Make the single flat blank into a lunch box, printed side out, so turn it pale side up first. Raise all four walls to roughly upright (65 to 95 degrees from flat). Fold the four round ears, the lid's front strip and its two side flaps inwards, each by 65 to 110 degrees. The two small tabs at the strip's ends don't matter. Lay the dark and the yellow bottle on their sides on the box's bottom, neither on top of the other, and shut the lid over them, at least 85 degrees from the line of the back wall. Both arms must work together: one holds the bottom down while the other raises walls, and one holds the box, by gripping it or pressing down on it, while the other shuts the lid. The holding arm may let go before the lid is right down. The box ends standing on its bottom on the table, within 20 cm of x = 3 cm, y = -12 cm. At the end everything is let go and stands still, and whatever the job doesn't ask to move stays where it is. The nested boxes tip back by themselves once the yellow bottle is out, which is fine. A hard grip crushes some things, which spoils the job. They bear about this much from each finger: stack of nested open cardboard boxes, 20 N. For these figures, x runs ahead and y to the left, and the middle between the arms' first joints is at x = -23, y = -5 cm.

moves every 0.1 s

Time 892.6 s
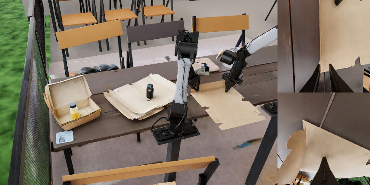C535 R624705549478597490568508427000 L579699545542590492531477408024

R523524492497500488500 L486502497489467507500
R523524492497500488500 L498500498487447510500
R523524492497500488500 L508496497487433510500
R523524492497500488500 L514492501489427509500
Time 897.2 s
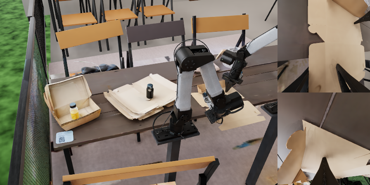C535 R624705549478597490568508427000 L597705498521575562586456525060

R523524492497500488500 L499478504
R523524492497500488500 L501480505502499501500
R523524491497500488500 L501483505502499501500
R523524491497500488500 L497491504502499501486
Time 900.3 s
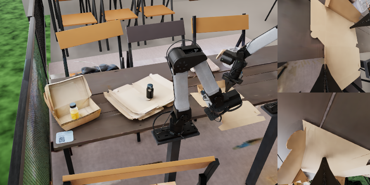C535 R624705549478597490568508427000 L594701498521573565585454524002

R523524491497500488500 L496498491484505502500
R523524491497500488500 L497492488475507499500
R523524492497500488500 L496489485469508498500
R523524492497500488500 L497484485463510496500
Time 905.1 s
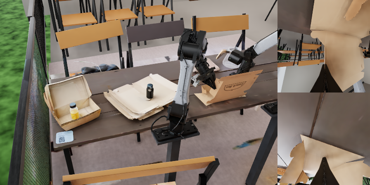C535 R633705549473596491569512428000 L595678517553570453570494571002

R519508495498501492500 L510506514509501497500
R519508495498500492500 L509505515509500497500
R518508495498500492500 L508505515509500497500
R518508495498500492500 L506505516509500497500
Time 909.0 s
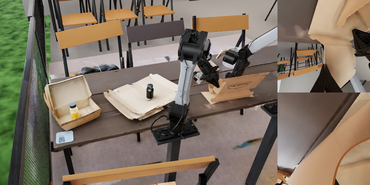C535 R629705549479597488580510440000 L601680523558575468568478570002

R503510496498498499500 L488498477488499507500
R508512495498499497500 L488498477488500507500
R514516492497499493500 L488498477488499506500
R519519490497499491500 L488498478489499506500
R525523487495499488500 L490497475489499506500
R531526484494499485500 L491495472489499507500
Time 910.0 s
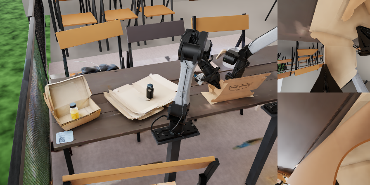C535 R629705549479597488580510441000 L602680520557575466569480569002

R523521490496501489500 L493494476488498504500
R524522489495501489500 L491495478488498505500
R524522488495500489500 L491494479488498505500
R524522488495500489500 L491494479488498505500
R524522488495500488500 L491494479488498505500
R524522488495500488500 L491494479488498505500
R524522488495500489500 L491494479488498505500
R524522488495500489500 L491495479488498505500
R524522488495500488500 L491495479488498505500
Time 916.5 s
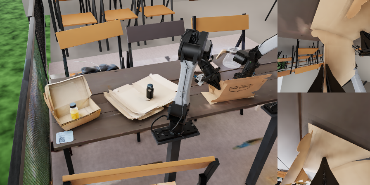C535 R640705548475597492563510423000 L602680519556575464569483570015

R520517488496499489500 L503503514506497508517
R519517488496499489500 L510502526511496512500
R519517488496499489500 L508495530516496514500
R519517488496499489500 L502490527519497514500
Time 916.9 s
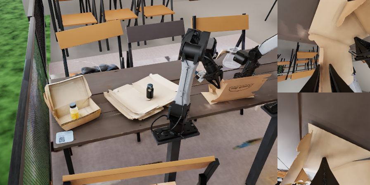C535 R640705548475597492563510423000 L604679524548583472568485572024

R519517488496499489500 L493488525521499514500
R520517488496499489500 L489485525523502515500
R520517488496499489500 L493470520533523507500
R520517488496499489500 L497458513540543501500
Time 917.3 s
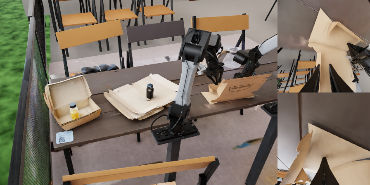C535 R640705548475597492563510423000 L602676530535593487575480563024

R519517488496499489500 L499449509544555498508
R519517488496499489500 L501446509546558498508
R519517488496499489500 L506446511547557499508
R520517488496499489500 L510447511548556500500
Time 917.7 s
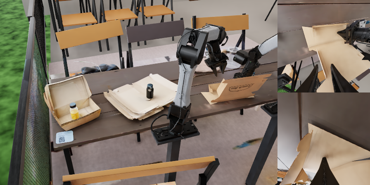C535 R640705548475597492563510423000 L601664530535594503592465516033

R520517488496499489500 L517452507549555501506
R520517488496499489500 L522455504550553501500
R519517488496499489500 L530460498551551502506
R519517488496499489500 L534466495551548502500
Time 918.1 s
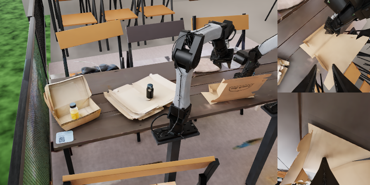C535 R640705548475597492563510423000 L608651526541588523582475449041

R519517488496499489500 L538472492552546503506
R520517488496499489500 L540472492553543502500
R520517488496499489500 L539473490555541501500
R519517488496499489500 L539472489556538500500
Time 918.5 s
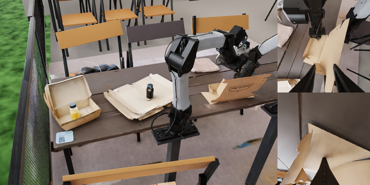C535 R640705548475597492563510423000 L617651516550579536551508414045

R519517488496499489500 L531481484553535499500
R519517488496499489500 L526487480550532499500
R520517488496499489500 L519493483535521497500
R520517488496499489500 L516494486520512495500
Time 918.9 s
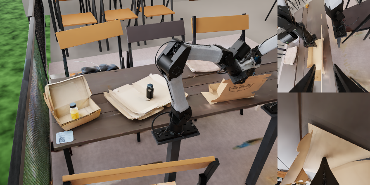C535 R640705548475597492563510423000 L620656506557569543522538410045

R519517488496499489500 L514485498512505492500
R519517488496499489500 L511482503509502492500
R519517488496499489500 L510481505508502492500
R520517488496499489500 L509481504508502492500
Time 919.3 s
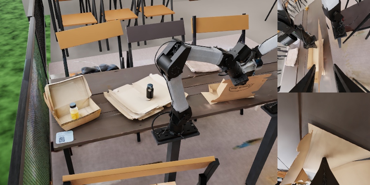C535 R640705548475597492563510423000 L622657505558568545520542411045

R520517488496499489500 L509482503507502492500
R520517488496499489500 L509482503507502492500
R519517488496499489500 L508483503506502493500
R519517488496499489500 L507486503505501494500
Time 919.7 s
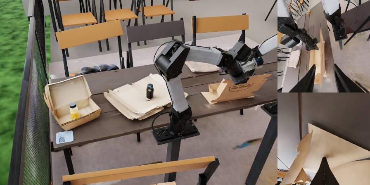C535 R640705548475597492563510423000 L623654505562563547520545413045

R520517488496499489500 L506491502503501496500
R520517488496499489500 L504496501
R519517488496499489500 L502499500
R519517488496499489500
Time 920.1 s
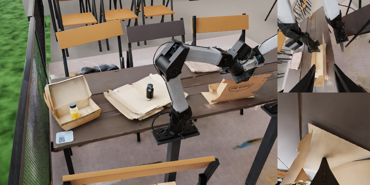C535 R640705548475597492563510423000 L624652506564560548521546414045

R519517488496499489500
R520517488496499489500 L499502499
R520517488496499489500 L499502499
R520517488496499489500 L499502499
R519517488496499489500
R519517488496499489500
R519517488496499489500
R520517488496499489500
R520517488496499489500 L505511507497500498500
R519517488496499489500 L511521515493501496500
R519517488496499489500 L511526519494500498483
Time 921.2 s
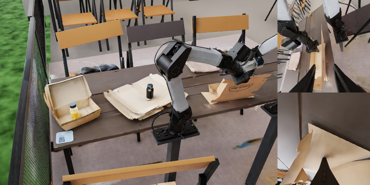C535 R640705548475597492563510423000 L625657508564562546521544413042

R519517488496499489500 L510525520497500499483
R520517488496499489500 L507512511499501498462
R520517488496499489500 L505503506500501498471
R520517488496499489500 L504497501499501497488
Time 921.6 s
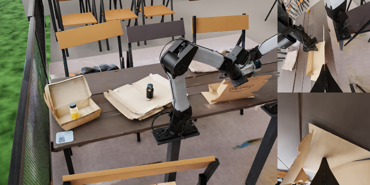C535 R640705549475597493563510423000 L625662511562564545521542412002

R519517488495499489500 L505496495497502497500
R519517488496499489500 L505498491482503494500
R519517487495499489500 L505499488469504492500
R519517487495499489500 L505493489452504487500
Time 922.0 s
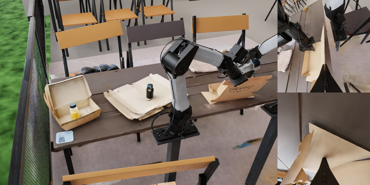C535 R640705548475597493563510423000 L625663510564566539522533408002

R519517488495499489500 L505488490441504484500
R519517488496499489500 L504484493433503481500
R519517488496499489500 L504481495430503479500
R519517487495499489500 L504480498429502478500
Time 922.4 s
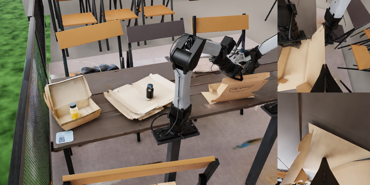C535 R640705548475597493563510423000 L625662514575566495523467409002

R519517488496499489500 L503479502430501478500
R519517488496499489500 L502481505434500479500
R519517488495499489500 L501484508437500480500
R519517488495499489500 L500490506449500483500
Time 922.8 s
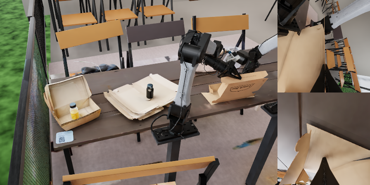C535 R640705549476597493563510423000 L625663517584539464516417447002

R519517488495499489500 L499495507459500487500
R518517487495499490500 L499496505476499492500
R518517488495499490500 L498498505488499496500
R518517487495499490500 L495497502498500500514
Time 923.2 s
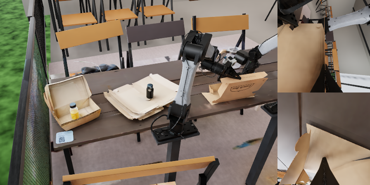C535 R640705548476597493563510423000 L625663518587525457511406467002

R518517487495499490500 L492497499504501502514
R518517487495499490500 L481492506505502505511
R518517487495499490500 L472486515505502507500
R518517487495499490500 L451487532499496513500
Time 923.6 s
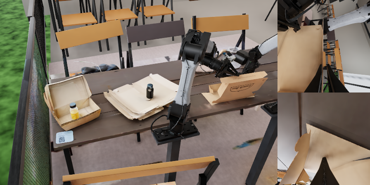C535 R640705548476597493563510423000 L621659522586532459514410459014

R518517487495499490500 L433498539491491520500
R518517487495499490500 L421519532485480527495
R518517487495499489500 L418532523483473529495
R518517487495499489500 L427545502482466528495
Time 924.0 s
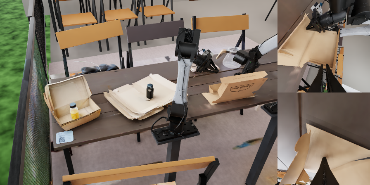C535 R640705548476597493563510423000 L598665536584549475542414473008

R518517488495499490500 L436548495484461525500
R519517488495499490500 L461549482487457519494
R519517488495499490500 L483548478491455514500
R518517487495499490500 L509549471495465507500
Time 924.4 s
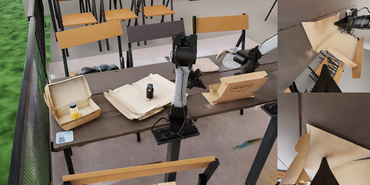C535 R640705548476597493563510423000 L585683521576565496565424507000

R518517487495499490500 L529545471499477501500
R518517487495499489500 L536541485498489499500
R518517487495499490500 L534538496496496500500
R518517488495499490500 L524520511499497499500
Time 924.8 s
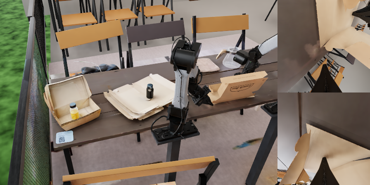C535 R640705548476597493563510423000 L594699509574568497567428517000

R519517488495499490500 L513508513501496499500
R518517487495499490500 L505498512502496498500
R518517487495499490500 L502498508501497499500
R518517487495499489500 L501500504
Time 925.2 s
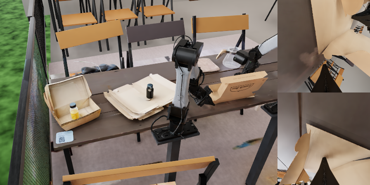C535 R640705548476597493563510423000 L597700512575567500566426517000

R518517487495499490500 L500500502
R518517488495499490500
R519517488495499489500
R518517487495499489500
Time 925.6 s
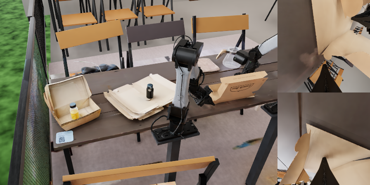C535 R640705548476597493563510423000 L597700512575567501565427518000

R521519486495499488500 L501502515499499500500
R524521484494499487500 L502504530499497500500
R527523483494499486500 L503502537
R529525481493499484500 L501498537500500500500
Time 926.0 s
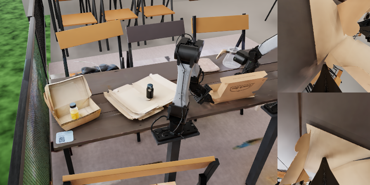C535 R640705549476597493563510423000 L598701521574567502565427521000

R529525481493499485500 L505495532500501500500
R528525481493499485500 L510497526499501500500
R526523483494499486500 L514499516
R524521484494499487500 L515501510
